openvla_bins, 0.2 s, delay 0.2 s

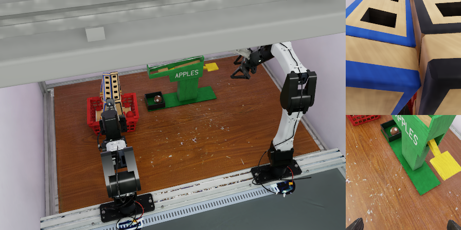R 265 -195 1409, -69 33 65, 26 -72 64, 90. L -246 5 1367, -17 -45 88, 98 -12 12, 0. Camera 1164, 1 -67 -74

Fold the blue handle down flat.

128 128 128 128 128 128 254 129 127 128 128 128 128 68
